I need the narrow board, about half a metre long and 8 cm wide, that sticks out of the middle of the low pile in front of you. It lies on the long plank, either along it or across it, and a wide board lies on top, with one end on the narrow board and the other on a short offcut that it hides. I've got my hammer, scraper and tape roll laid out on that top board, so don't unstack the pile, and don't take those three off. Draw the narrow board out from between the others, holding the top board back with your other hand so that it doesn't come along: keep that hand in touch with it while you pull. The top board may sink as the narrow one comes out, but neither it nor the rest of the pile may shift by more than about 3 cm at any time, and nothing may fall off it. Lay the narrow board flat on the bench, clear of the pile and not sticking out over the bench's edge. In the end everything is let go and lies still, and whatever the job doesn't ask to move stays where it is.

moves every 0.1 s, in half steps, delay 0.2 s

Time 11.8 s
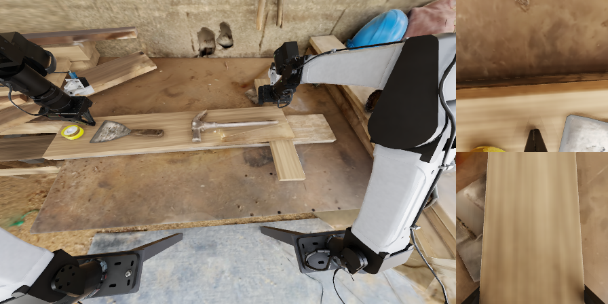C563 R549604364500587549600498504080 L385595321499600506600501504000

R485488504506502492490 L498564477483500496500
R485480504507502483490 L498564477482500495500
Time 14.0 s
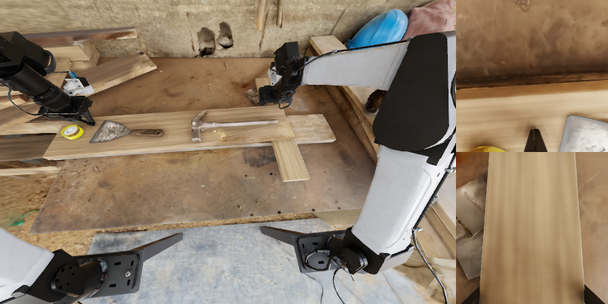C563 R551603364503586552599492507080 L385595321499600506600501503000

R602464513509502470490 L500564476482498495500
R605464513507502471490 L500564476482500495500
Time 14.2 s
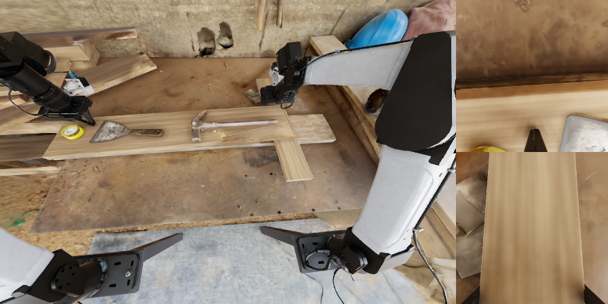C563 R553603364502586551599493508080 L385595321499600506600501503000

R606464514507504471490 L500564476482500495500
R608464512507504471490 L500564476482498495500
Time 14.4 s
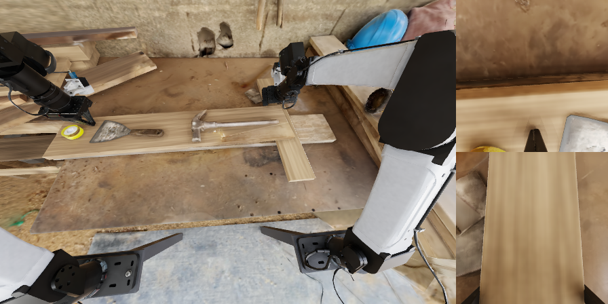C563 R555603363501586551599493508080 L385595321499600506600501503000

R606464514509504472490 L500564476482498495500
R500500500500500500490 L500564476482498495500
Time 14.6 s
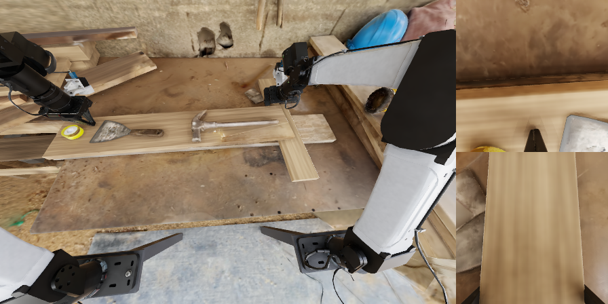C563 R556603364501586551599494509080 L385595321499600506600501503000

R500500500 L500564476482500495500
L500564476482500495500
